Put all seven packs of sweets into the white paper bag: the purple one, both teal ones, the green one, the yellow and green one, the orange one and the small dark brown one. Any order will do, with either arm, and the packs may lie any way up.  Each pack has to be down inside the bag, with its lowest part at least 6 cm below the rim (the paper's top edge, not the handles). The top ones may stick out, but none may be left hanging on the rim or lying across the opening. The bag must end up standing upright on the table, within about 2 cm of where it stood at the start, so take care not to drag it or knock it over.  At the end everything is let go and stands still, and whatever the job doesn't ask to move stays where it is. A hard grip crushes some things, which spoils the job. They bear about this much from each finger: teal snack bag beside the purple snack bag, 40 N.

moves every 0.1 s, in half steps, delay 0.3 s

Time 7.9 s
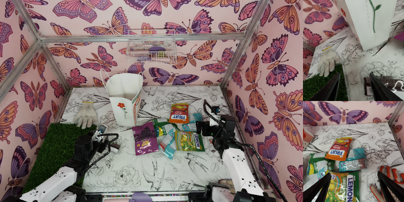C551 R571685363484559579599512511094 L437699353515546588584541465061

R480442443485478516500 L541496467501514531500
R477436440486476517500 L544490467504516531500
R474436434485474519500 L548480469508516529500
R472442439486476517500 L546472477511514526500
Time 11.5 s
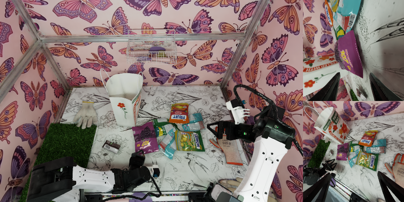C551 R565648336447562558584542533094 L487710328523551583485586451061

hold
L503512511
L509524522
L514532538
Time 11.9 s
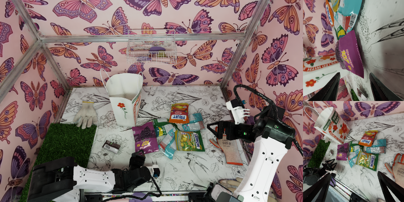C551 R565648336447562558584542533094 L487711328523550583485586452061

L517532546
L520516535497502494500
L525504532497504492500
L525500529496506493500
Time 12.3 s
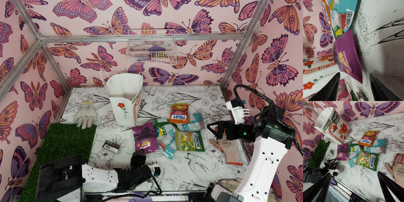C551 R565648336447562558584542533094 L487715332519550584483586452061

L520504532494506495500
L515506525494506497500
L513508518494508497500
L513508515494508497500
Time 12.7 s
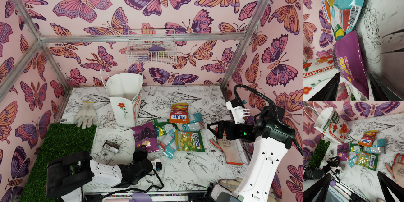C551 R565648336447562558585542533094 L490715338520549585485587453061

L513508515494506497500
L513506518494506497500
L515504516496506496500
L510506512496506496500
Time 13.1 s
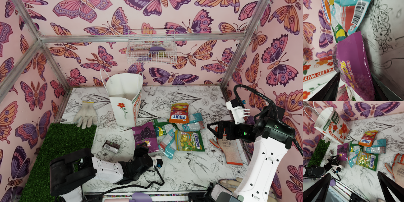C551 R565648336447562558585542533094 L490716341520550584485587452061

L509506505496504496500
L509506503496504496500
L507506501496504496500
L507506501496504496500
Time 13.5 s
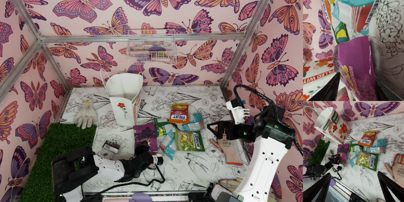C551 R565648336447562558585542533094 L491716343520550584485587452061

L506506500496504499500
L506506500
L503504500
hold
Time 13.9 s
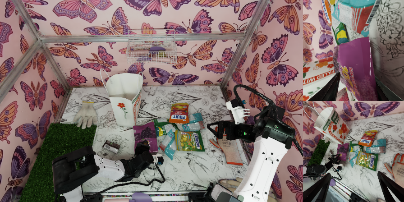C551 R565648336447562558585542533094 L492716343522550584485586452061

hold
hold
hold
L499500499500500500494
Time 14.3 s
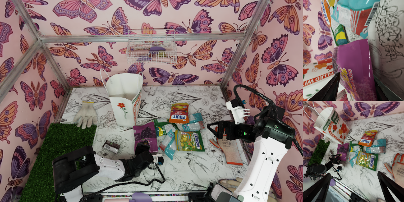C551 R565648336447562558585542533094 L492716343523551583485586451061

L500500500500500500494
L500500500500500500488
L500500500500500500488
L499500499500500500488
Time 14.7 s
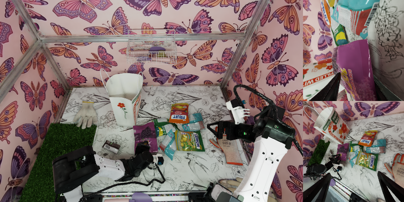C551 R565648336447562558585542533094 L492716343523551583485586451053

L499500499500500500488
L496502499499500501488
L494506497497500503488
L494506497497500503488
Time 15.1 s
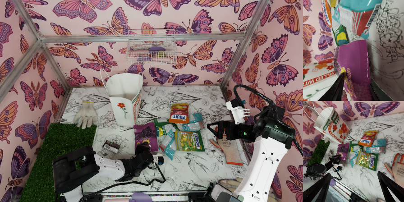C551 R565648336447562558585542533094 L493716343523550583486586452038

L494506497497500503488
L494506497497500503488
L494506497497500503488
L494506497497500503488
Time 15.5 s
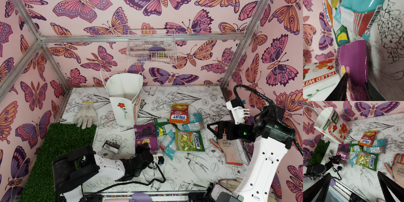C551 R565648336447562558585542533094 L493716344523550583486586452028

L494506497497500503494
L494506497497500503494
L496496493497500500494
L497488489497500497504
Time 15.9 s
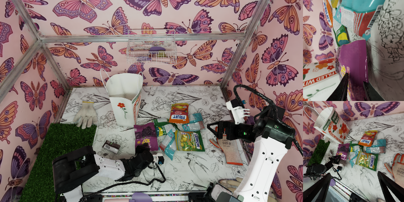C551 R565648336447562558585542533094 L493715344523550583486586452027

L499480486497500494500
L504474484498500490500
L509466484499500486500
L511458485502500483500
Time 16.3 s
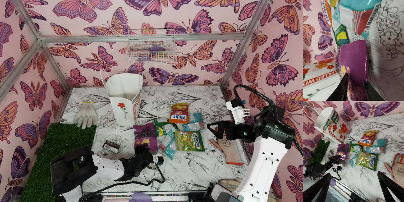C551 R565648336447562558585542533094 L491715342522553582484585449027

L514450485503500479500
L516440485505498477500
L519432485506496473500
L519424485505496472500
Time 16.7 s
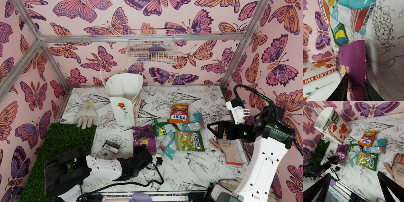C551 R565648336447562558585542533094 L490714340523556580484583446027

L521414487504494466500
L522404488504492463500
L525390488503490459500
L526380486503490456500
